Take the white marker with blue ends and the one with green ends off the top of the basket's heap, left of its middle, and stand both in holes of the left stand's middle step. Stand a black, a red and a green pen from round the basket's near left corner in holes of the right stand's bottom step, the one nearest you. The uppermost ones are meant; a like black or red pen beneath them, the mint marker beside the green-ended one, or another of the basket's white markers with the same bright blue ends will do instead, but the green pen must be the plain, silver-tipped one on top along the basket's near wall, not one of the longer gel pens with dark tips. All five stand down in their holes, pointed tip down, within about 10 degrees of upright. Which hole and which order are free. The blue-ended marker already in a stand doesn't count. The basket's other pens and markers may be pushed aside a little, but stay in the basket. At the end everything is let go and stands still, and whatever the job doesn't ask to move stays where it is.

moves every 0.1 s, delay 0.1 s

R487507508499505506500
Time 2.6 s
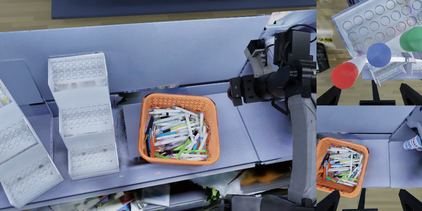C558 R573646355493587548598498519092 L397651319493590543598498519092

R475513516499510512500
R457526521495512516500
R446535524493512518500
R440538525492514518500
R439537525492516518500
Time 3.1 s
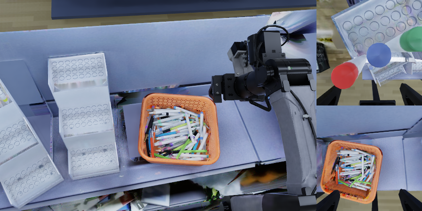C558 R560656358485590542599511512092 L397651319493590543598498519092

R437537522492517517484
R436539517491517516484
R437541512490517514467
R439540510490517513474
R439542507490517512462
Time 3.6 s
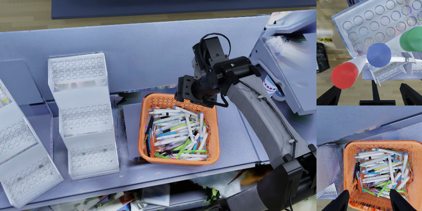C558 R535673363477592531597526496058 L397651319493590543598498519092

R439545504489517511474
R450544500490514507481
R461542497490510504493
R477537496491506501500
R486534495491503498500
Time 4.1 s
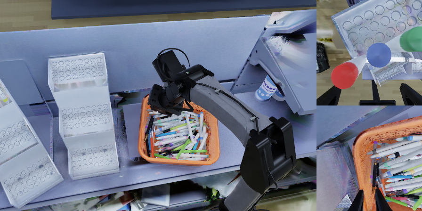C558 R516691363475594522593530480020 L397651319493590543598498519092

R492526495492502498500
R495520494494500498500
R497511495496500499500
R497507495497500500500
R497507495497500500500
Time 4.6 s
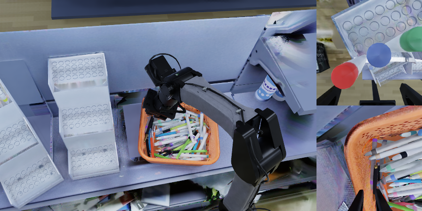C558 R514698363477596517594526477020 L397651319493590543598498519092

R497507495497500500500
R497507495497500500500
R498507495497500500500
R498506495497500500500
R498504496
R499502497
R500501498
hold
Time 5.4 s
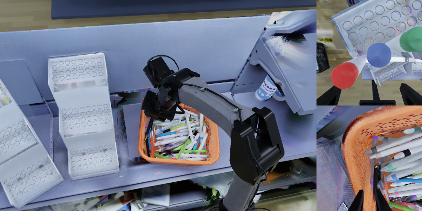C558 R513699362477596515594526477020 L397651319493590543598498519092

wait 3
R501503500499500499500
R501507499498500498500
R501514499496500497500
R502518498495500497500
R502517498496500497500
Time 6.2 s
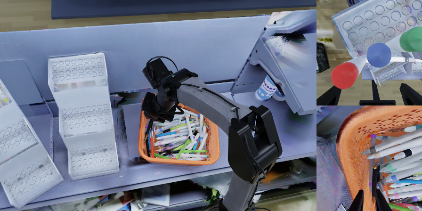C558 R513702361479597512594524476020 L397651319493590543598498519092

R502513499497500497500
R501510499497500498500
R501510500498500498500
R501508500498500498500
R501508500
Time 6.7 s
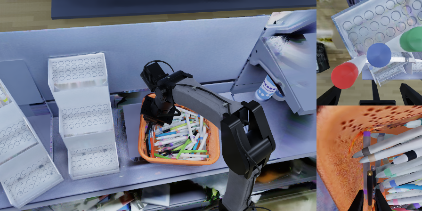C558 R514708360482598507595519475020 L397651319493590543598498519092

R501508500498500498500
R501507500
R501505500
R500502501
hold
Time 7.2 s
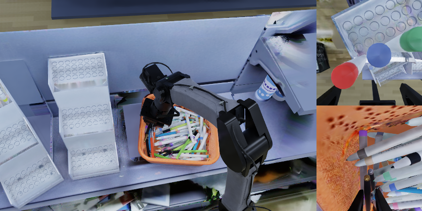C558 R514710360483598505595517475020 L397651319493590543598498519092

hold
R500500501500500499481
R500500501500500499481
R500500501500500499493
R501500501500500499493
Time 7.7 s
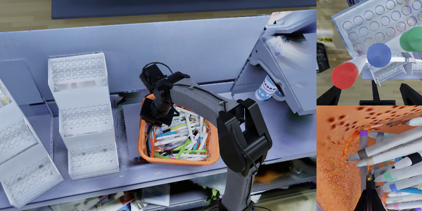C558 R514710360483598505595518475008 L397651319493590543598498519092

R500500501500500499493
hold
hold
hold
hold
hold
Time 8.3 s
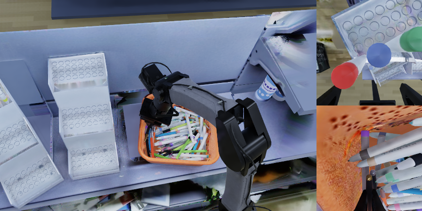C558 R513710360483598505595518475008 L397651319493590543598498519092

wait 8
R505495494497500498493
R509490488495499496493
R512471488497498495493
R515454490500496495493
R507444491511490497493
R500439490520485500493
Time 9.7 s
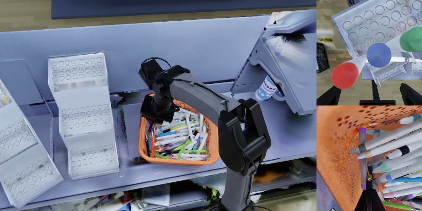C558 R515704359487599503596513475008 L397651319493590543598498519092

R490446478528478501493
R484457470533474500493
R482472466535473500493
R478476473538473502493
R473474485541477505493
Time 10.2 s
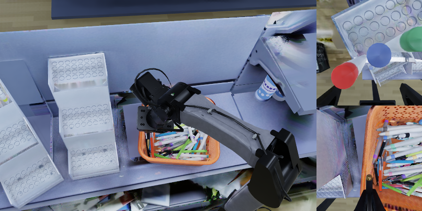C558 R510688345483594529598515509008 L397651319493590543598498519092

R468470494542480508493
R462465502544485511493
R459461507545488513493
R456455508545493515493
R455449509545497518493
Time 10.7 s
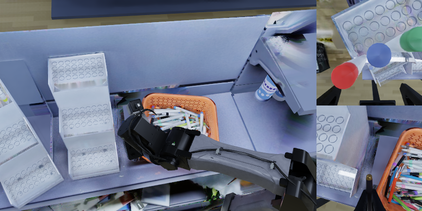C558 R498684337467574559591507542008 L397651319493590543598498519092

R456444508544503521493
R458446506542508522493
R464455502537514522493
R472462498533518522493
R484472492527520522493
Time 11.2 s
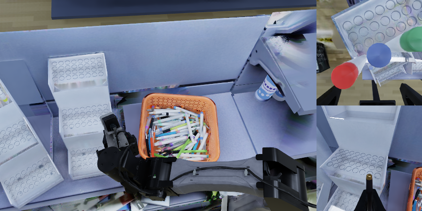C558 R479673334458533584589500545008 L397651319493590543598498519092

R493480486522521522493
R501492483516518519493
R506502482511516516493
R508509486507512512493
R508513489504508509493
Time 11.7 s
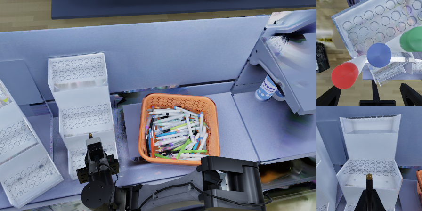C558 R471675326469507595595504530008 L397651319493590543598498519092

R507515495502505506493
R505516500502502503493
R505514502501501501493
R505513503
R506508503501500500493
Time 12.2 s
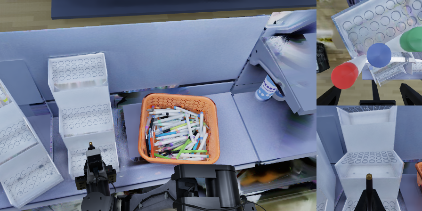C558 R471682325474504596596506526008 L397651319493590543598498519092

R506507504
R506505503
R505503502
R505502501
R505502501
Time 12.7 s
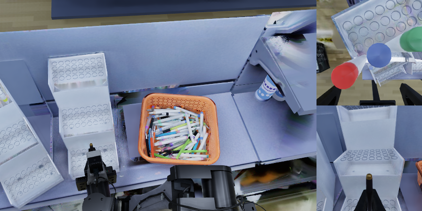C558 R471684325474503596596506526008 L397651319493590543598498519092

R505502501
R505502501
R504501501
hold
hold
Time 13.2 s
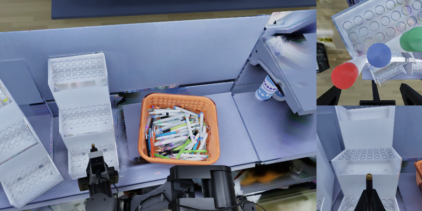C558 R472685325474503596596506526008 L397651319493590543598498519092

hold
hold
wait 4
R499501497500498498493
R499502494500497497493
R499502493500497497493
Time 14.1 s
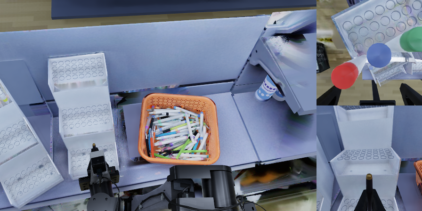C558 R473685325474503596596506526008 L397651319493590543598498519092

R498504494500497497493
R498505496500498497493
R498504496500498497493
R498504496
R498504496
R497503496
R497503496
R497503496
R498503496
R498503497
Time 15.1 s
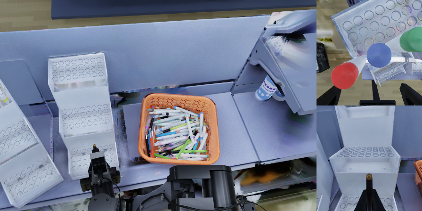C558 R473686325473503596596504527008 L397651319493590543598498519092

R498502498
R499502499
hold
hold
hold
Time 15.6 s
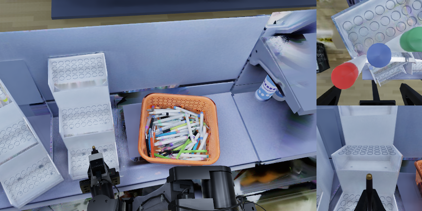C558 R473687324472504596596502528008 L397651319493590543598498519092

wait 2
R500497499500500502493
R500495497500499503493
R500496497
R501497498
R501497500
R502497501
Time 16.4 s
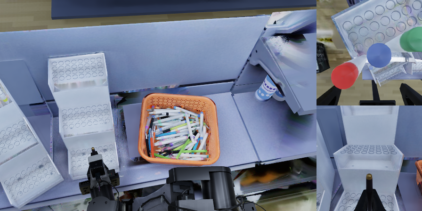C558 R472687323471504596596502529008 L397651319493590543598498519092

R501497500
R502497501
R502497500
R502497501
R501497501
R500497500
hold
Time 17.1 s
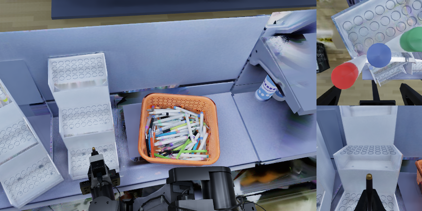C558 R473687323471503596596503529008 L397651319493590543598498519092

hold
hold
R500503501
R499507501
R499511500500500499493
R499516500
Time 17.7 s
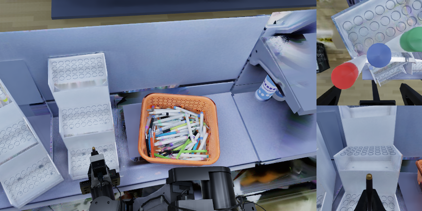C558 R472687323471503596595505529008 L397651319493590543598498519092

R498519499500500497493
R498520499
R498519499
R499517498
R499513498500500500493
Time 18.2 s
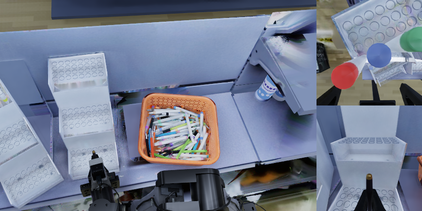C558 R472693323471504596596502529008 L397651319493590543598498519092

R499510498
R499509498
R499510498500500499493
R499512498
R499512498
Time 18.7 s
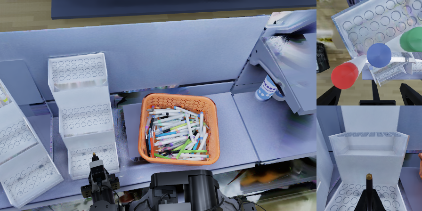C558 R472697323471504596596502529008 L397651319493590543598498519092

R499509498
R499506498
R499503498
R499503498
R499503498
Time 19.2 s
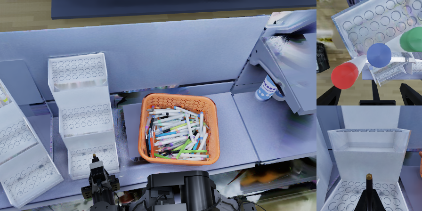C558 R472699323471504596596501529008 L397651319493590543598498519092

R499502498
hold
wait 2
R498500499
hold
hold
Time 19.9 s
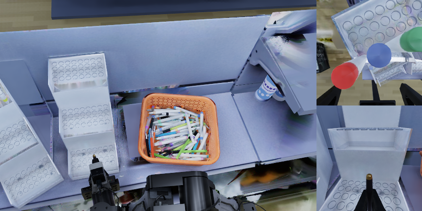C558 R472699322470504595596501530008 L397651319493590543598498519092

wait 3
R500500500500500499514
R500500500500500499514
R500500500500500499511
R501500503
R502499504
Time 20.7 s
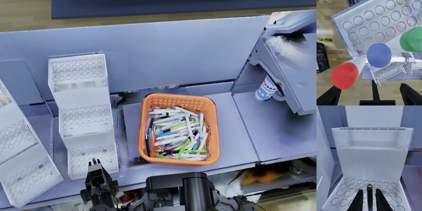C558 R471699321469504595595500531021 L397651319493590543598498519092

R502499504
R501499503
R501499502
R501498501
R501498501
R501498501
R501498501
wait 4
R503499493499500499500
R506498486499500497500
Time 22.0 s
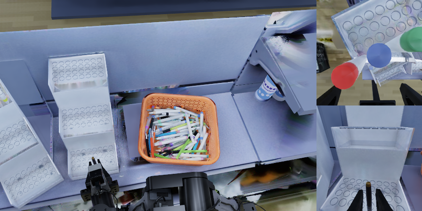C558 R471700321469505595595499531021 L397651319493590543598498519092

R504491485497495495500
R503484487495491493500
R507478501489486492500
R509478513484482491500
R525482524478482492500
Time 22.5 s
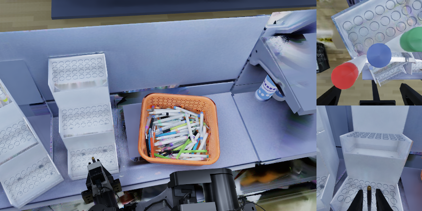C558 R472691319461512592592498539021 L397651319493590543598498519092

R539488530473484493500
R548501521471487493500
R550511511469488494500
R548526500467491493500
R548535496465493492500
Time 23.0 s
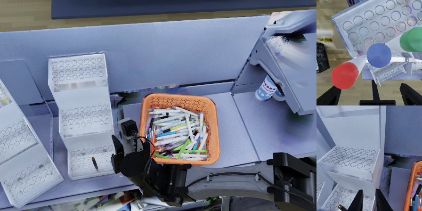C558 R490678334451535580587513548021 L397651319493590543598498519092

R544538492464496493500
R541537490464498494500
R532533488465501495500
R524526488467502497500
R514521494469505499500
